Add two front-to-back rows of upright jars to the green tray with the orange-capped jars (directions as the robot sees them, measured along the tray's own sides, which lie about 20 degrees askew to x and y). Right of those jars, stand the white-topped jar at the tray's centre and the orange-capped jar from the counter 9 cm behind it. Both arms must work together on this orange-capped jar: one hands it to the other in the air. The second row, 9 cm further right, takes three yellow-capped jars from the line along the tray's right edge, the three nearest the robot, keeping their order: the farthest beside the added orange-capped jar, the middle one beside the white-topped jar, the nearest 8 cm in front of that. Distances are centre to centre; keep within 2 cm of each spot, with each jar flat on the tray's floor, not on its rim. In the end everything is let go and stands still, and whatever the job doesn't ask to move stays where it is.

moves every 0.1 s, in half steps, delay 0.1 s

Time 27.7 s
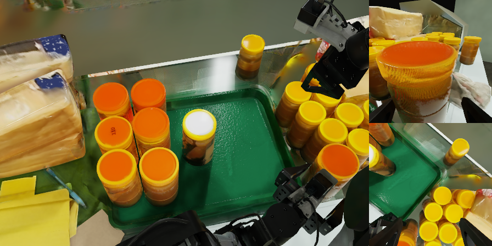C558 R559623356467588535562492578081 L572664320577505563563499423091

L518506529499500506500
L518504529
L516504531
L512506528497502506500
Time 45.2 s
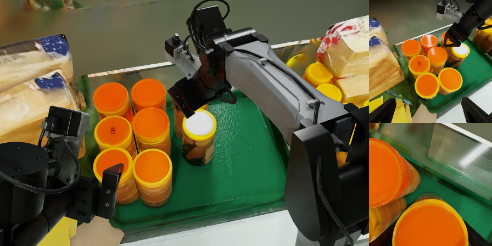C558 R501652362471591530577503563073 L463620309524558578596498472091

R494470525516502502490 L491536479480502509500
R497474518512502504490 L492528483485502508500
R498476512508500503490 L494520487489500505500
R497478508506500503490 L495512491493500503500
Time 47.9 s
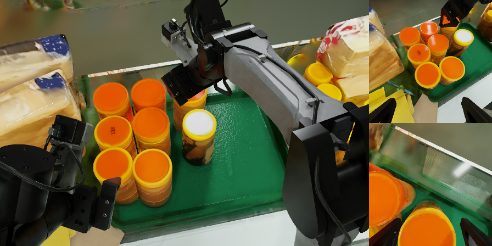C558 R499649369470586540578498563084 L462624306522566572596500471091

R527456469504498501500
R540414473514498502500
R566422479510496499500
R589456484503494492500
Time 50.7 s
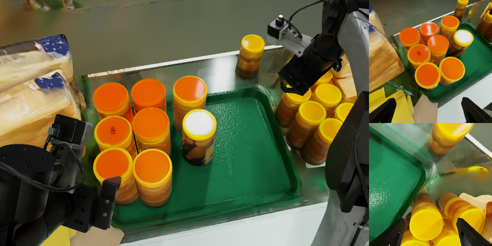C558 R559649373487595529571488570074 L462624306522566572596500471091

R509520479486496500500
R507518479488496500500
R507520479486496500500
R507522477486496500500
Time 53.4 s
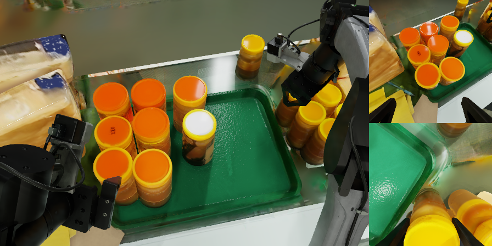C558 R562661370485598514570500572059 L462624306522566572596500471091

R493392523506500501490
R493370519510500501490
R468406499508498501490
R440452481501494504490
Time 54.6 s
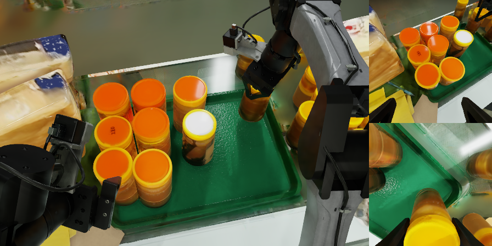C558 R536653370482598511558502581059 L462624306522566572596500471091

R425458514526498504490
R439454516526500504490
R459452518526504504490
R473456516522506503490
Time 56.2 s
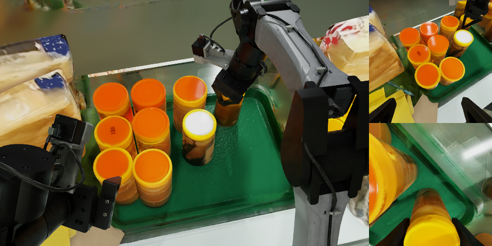C558 R523657369482598511555501583059 L462624306522566572596500471091

R488480514512504502490
R488480514512502502490
R490482511510502501490
R497482508508502501490
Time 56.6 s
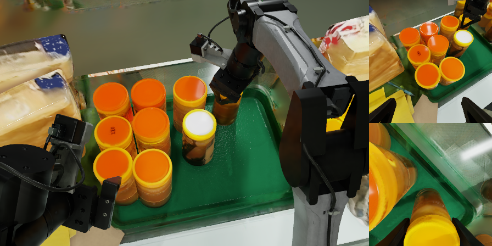C558 R521657370482597513556499583059 L462624306522566572596500471091

R501484504506502501490
R502484502
R502484500
R502486498
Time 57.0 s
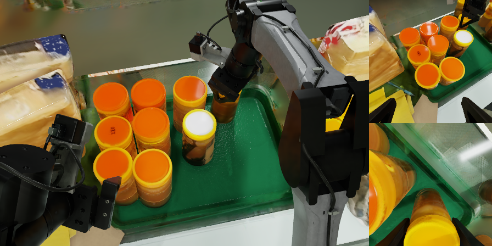C558 R521657371482597515556498582059 L462624306522566572596500471091

R500486498
R500488498
R500492500
hold
hold
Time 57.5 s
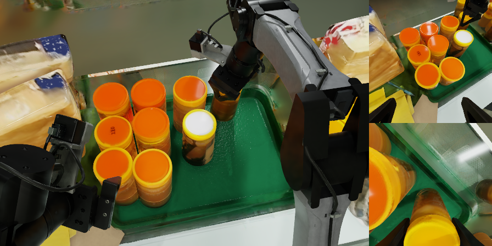C558 R521655370482597516557497582059 L462624306522566572596500471091

hold
R500516498496500499490
R502528498492500499490
R500538498490500499490
R502548498488500498490
R501552496486500498490
R501556496486500498490
R501554496486500498514
R500554498486500498510
R500552498486500498507
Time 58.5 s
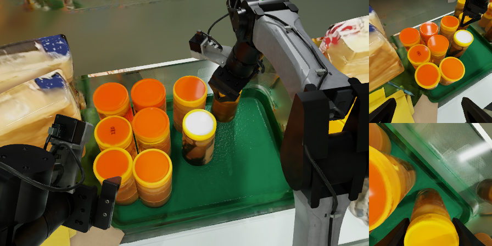C558 R521655370482597516557497582066 L462624306522566572596500471091

R501552496486498498500
R501552494484498498500
R501552494484500498500
R501548494486500498500
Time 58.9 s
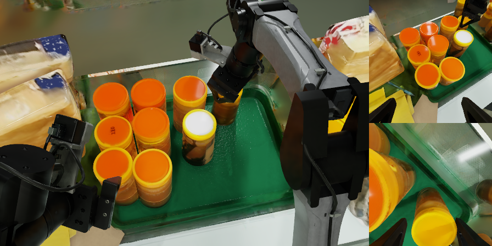C558 R521657371482597515557498582069 L462624306522566572596500471091

R501498496498498500500
R501446496512498502500
R505402497523506505500
R509368495533512509500
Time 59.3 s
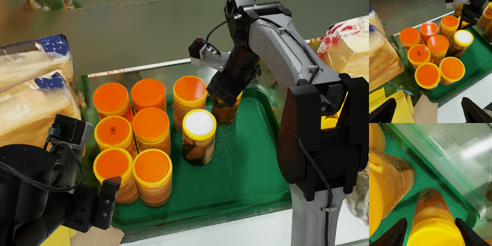C558 R521660370482598512557500582069 L462624306522566572596500471091

R515382492531528508512
R524420485521542509512
R530468488509550509507
R535490493503556508500
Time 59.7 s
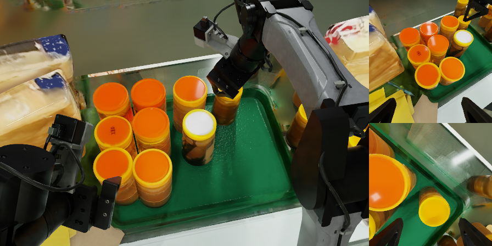C558 R522646369480595526565493576080 L462624306522566572596500471091

R539488497505560507500
R541474498509562507500
R541464498513562508500
R540462500513562508500
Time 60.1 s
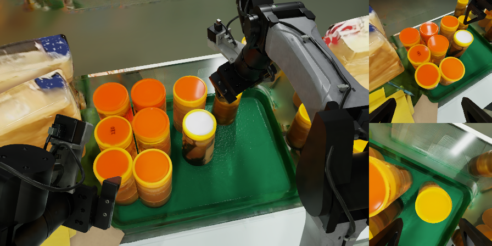C558 R525649367484595526583498556080 L462624306522566572596500471091

R542466500513562508500
R543470498511564508500
R543474496511564506500
R543472496511564506500
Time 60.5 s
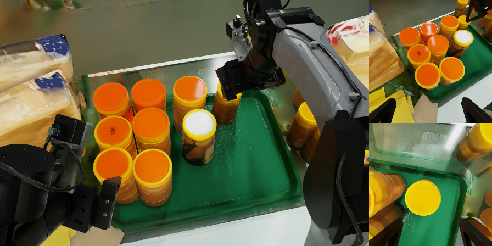C558 R529648366489595530595501532080 L462624306522566572596500471091

R543472496511562506500
R545470496511564506500
R545472496511564506500
R545472494511564506500
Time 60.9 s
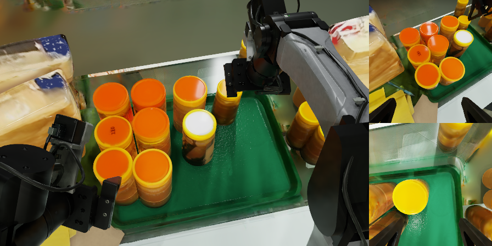C558 R533648365495594532600504504080 L462624306522566572596500471091

R546472492511564506500
R548472493511564506500
R548472491511564506500
R546474488509562505500
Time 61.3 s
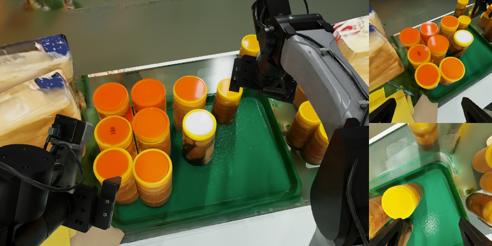C558 R538648364500594533597508476080 L462624306522566572596500471091

R546476486510562503500
R547476484508562503500
R549476483506564503500
R549476479506564503500
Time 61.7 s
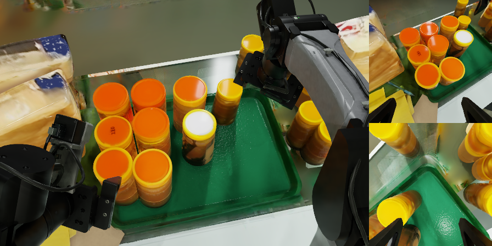C558 R542648364506594533586512451080 L462624306522566572596500471091

R550478477504564503500
R548476477504564503500
R548476477504564503500
R548476478504564503500
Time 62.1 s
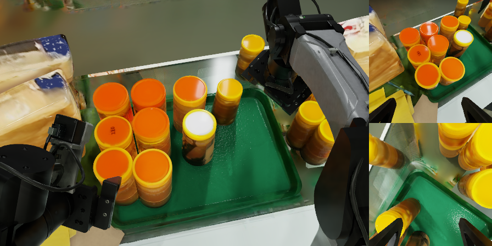C558 R546649363511594531569515429080 L462624306522566572596500471091

R549474481504564503500
R549476481504562503500
R547480480502562502500
R548486478498562502500
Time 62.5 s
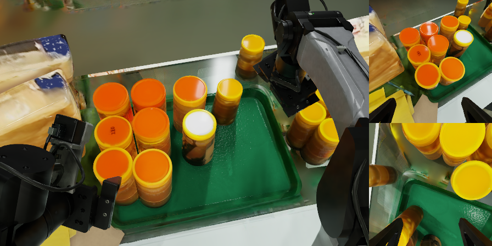C558 R551647361515595528545519413080 L462624306522566572596500471091

R546488478498562502500
R546494478496562501500
R546502474494562501500
R546504474492562501500
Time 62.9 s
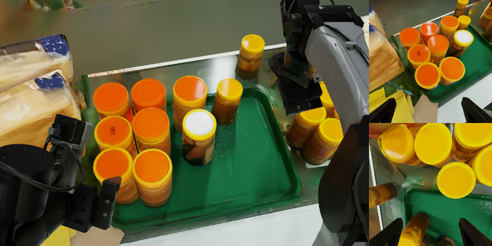C558 R555646360517595525519521404080 L462624306522566572596500471091

R540510475490546499500
R533514478488532496500
R527516480487520494500
R525514483487514494500
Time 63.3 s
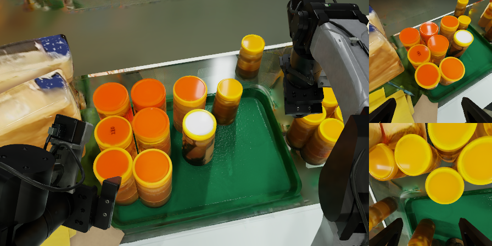C558 R558648359518597518499519402080 L462624306522566572596500471091

R522512485489510492500
R523510483489508492500
R523510483489508492500
R523508483489506492500
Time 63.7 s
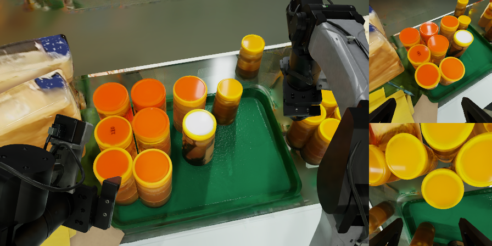C558 R559651359518597515496516401080 L462624306522566572596500471091

R523504483491506493500
R521498483493506493500
R519496482493504493500
R519496482493504493500
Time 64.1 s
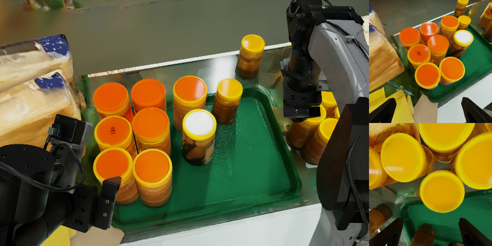C558 R559652359518597514495515401080 L462624306522566572596500471091

R519496482493504493500
R516496486493504493500
R512496490497502493500
R507496495
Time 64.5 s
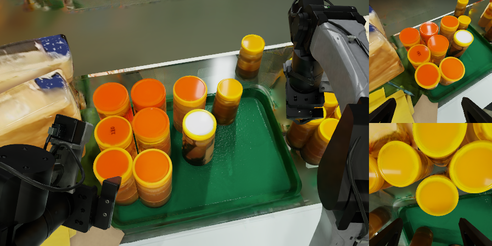C558 R561652358521597511494513401080 L462624306522566572596500471091

R503498496
hold
hold
hold
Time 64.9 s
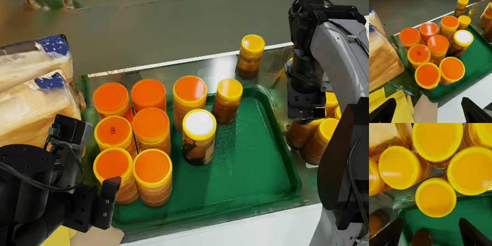C558 R562652357522597510494512401080 L462624306522566572596500471091

hold
R501520496492500501500
R503542492484500502500
R511554492479500503500
R521560493479500503500
R527542494486500502500
R529526496492498503500
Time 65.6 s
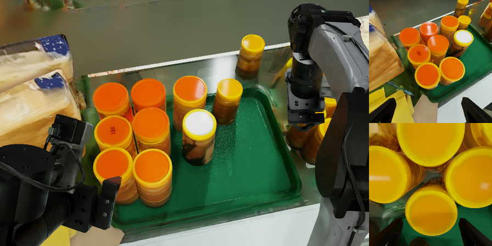C558 R564659356522598502491504400080 L462624306522566572596500471091

R521516497493494503500
R514514498493492503500
R504516501495492503462
R500514502495492503462
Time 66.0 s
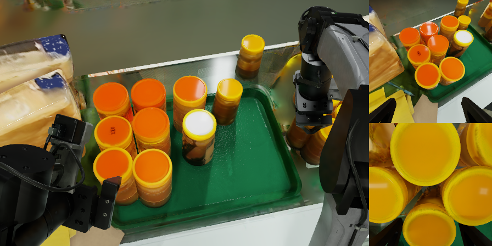C558 R568659355522598500490503401072 L462624306522566572596500471091

R500514502495492503480
R500514502495494503484
R500514502495494503484
R500514502496494501484
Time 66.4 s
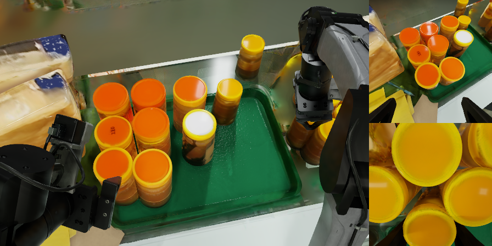C558 R568659355522598500491502400059 L462624306522566572596500471091

R497474506500496500490
R494434511502498498490
R487404508
R479382503
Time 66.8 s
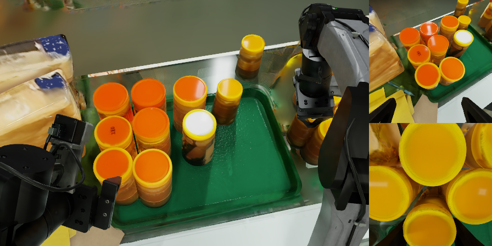C558 R568657357522598499492501400059 L462624306522566572596500471091

R458412486506496501490
R435454473502490502490
R412484463504486503490
R402478466512486504490
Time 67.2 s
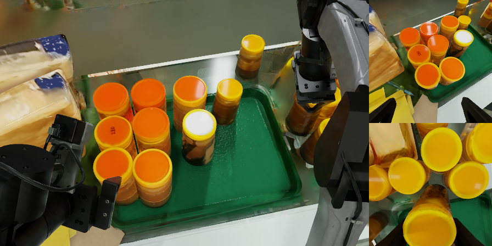C558 R564649358522598500497501400059 L462624306522566572596500471091

R402460476524488503490
R404448492534488505490
R403452498535490507490
R404460496533490509490
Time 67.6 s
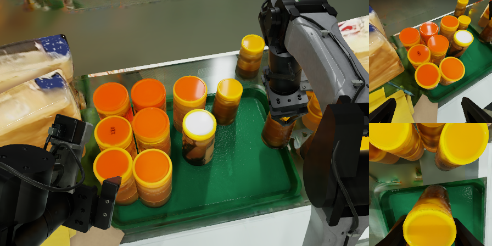C558 R549651352521598502508500400059 L462624306522566572596500471091

R406470495529492508490
R414474496527492508490
R426474497525496508490
R437472501523498509490
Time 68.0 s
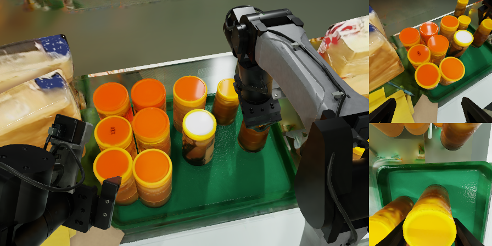C558 R536652350520598508517504402059 L462624306522566572596500471091

R453468503523500509490
R465472503519502507490
R471478502515504506490
R473480502513504506490
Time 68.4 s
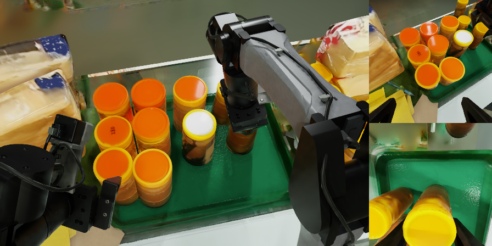C558 R530654349519598510520506402059 L462624306522566572596500471091

R475484503511504506490
R477490503509504505490
R478494501507504505490
R476500501506502503490
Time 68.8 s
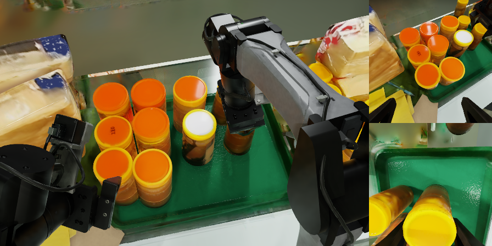C558 R529654349519598510520506402059 L462624306522566572596500471091

R476500501506502503490
R480500501506502503490
R484494502508504503490
R485492504507504505490
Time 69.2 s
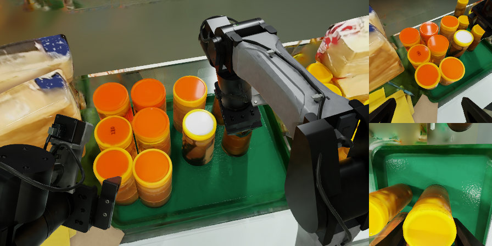C558 R528655348519598509521505402059 L462624306522566572596500471091

R485492504507504505490
R485492504507504505490
R486492502508502503490
R488492500506502503490
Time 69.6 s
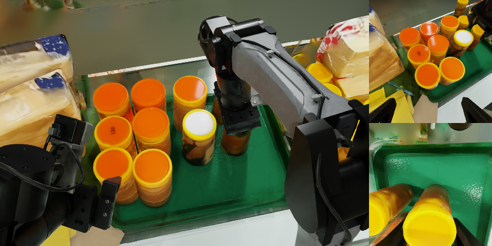C558 R527655349519598510519506402059 L462624306522566572596500471091

R494490501
R500488502
R502488502
R502488502
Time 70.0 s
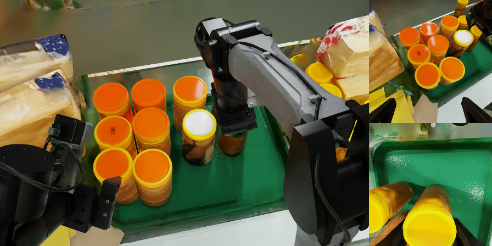C558 R526655349518598510519507402059 L462624306522566572596500471091

R502488502
R502488502
R502490502
R500490502
R500494502
R500496502
hold
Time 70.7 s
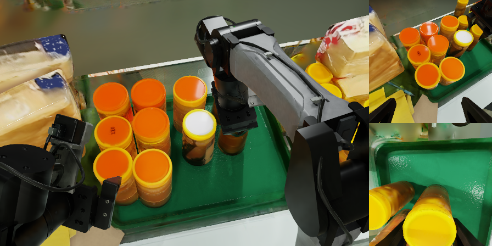C558 R526654349518598511519508402059 L462624306522566572596500471091

hold
R504512501496500499490
R506528501492500497490
R506540499488500496490
R504550499485498494490
R504554499483498494490
R504556499483498494490
R504546499485498494514
R504536499488500496510
R504534499490500497506
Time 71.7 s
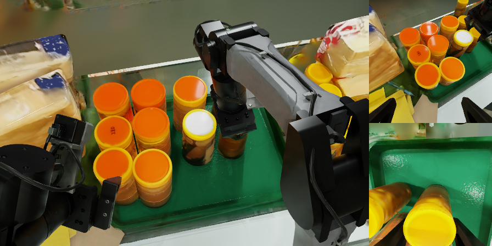C558 R526657349519598508519505402066 L462624306522566572596500471091

R505534497488498496500
R505534497488498496500
R505534497488500496500
R505528497490498497500
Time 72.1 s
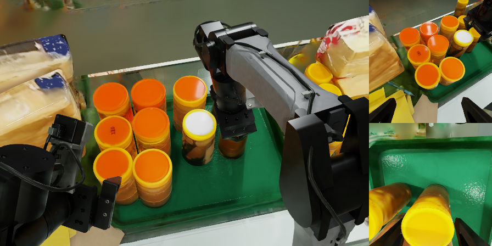C558 R526659349520598507518503402068 L462624306522566572596500471091

R502484498506498503500
R500444498517498506500
R509404495529498508500
R520372491539498512500
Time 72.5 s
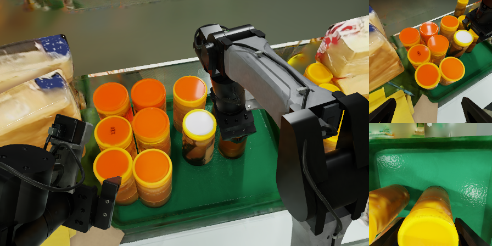C558 R526659349520598507519503402068 L462624306522566572596500471091

R549396485534500503512
R576438480521500491512
R587482482510500483507
R591498487505500479500
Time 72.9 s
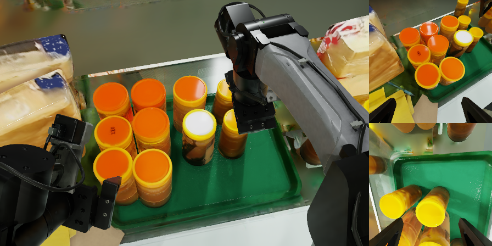C558 R533645347517596522517519403080 L462624306522566572596500471091

R593492487509498477500
R590480491513498478500
R592476489516498476500
R596476493514498476500
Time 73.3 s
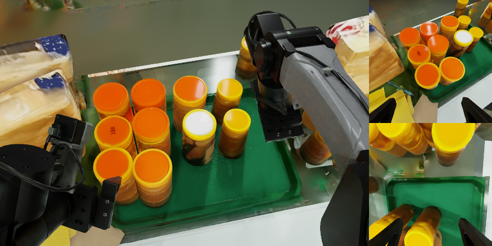C558 R547647345526595520516517403080 L462624306522566572596500471091

R594480491512498475500
R588484494512496475500
R576488495509496477500
R565488497509496479500
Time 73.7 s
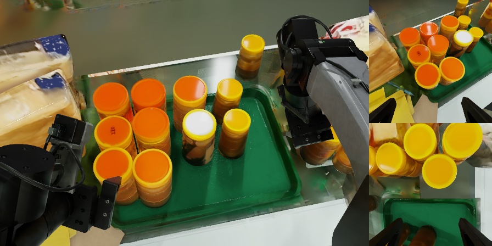C558 R561647343534592521516516403080 L462624306522566572596500471091

R555486500509496481500
R547484499508496483500
R533480499510496487500
R522486499508496489500
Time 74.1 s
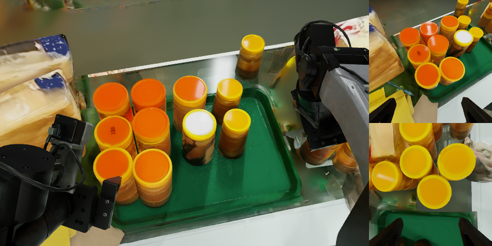C558 R568648342539590521518515403080 L462624306522566572596500471091

R516492500505498491500
R516498498501498490500
R516502498501500492500
R516508498499500492500
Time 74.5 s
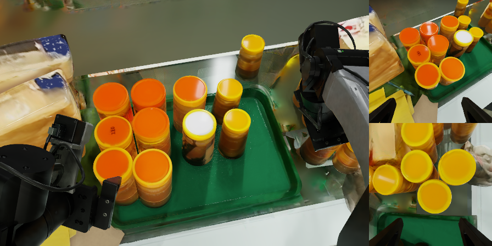C558 R570648343540589522519515403080 L462624306522566572596500471091

R516514498497500493500
R514514498497500493500
R512512498497500493500
R508508497499500494500
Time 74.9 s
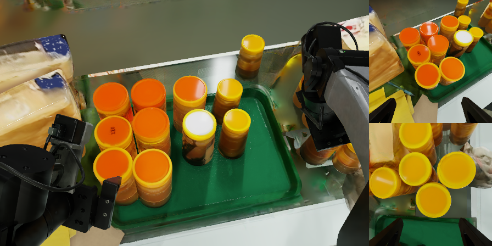C558 R571649343540589520519514403080 L462624306522566572596500471091

R508504499499500494500
R508504499499500494500
R508504499499500494500
R506504499501500494500
R504502499
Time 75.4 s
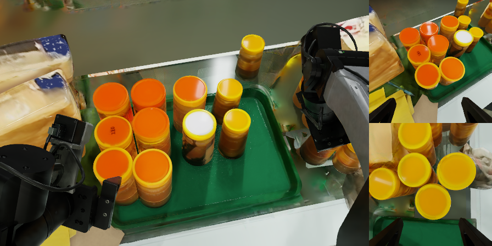C558 R572650343541589520519513403080 L462624306522566572596500471091

hold
R502496502
R500496500
hold
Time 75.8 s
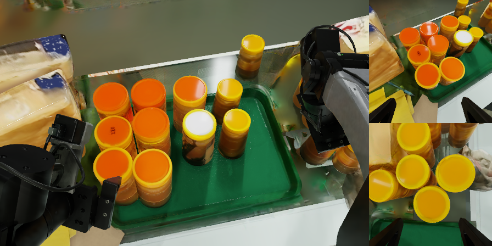C558 R572651343543588520519512403080 L462624306522566572596500471091

hold
hold
hold
hold
R500496500
R500496500
R498496500
R498496500
R498496500
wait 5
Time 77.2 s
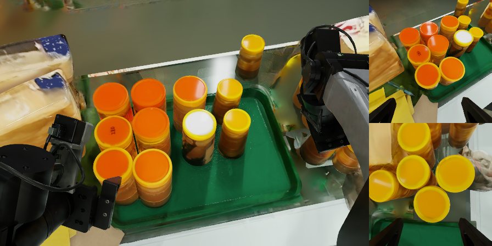C558 R572650342543588520519513403080 L462624306522566572596500471091

hold
R502524502490500501500
R501546504482500501500
R511560506477500503500
R519570509475500503500
R529550512481500503500
R530534514490498503500
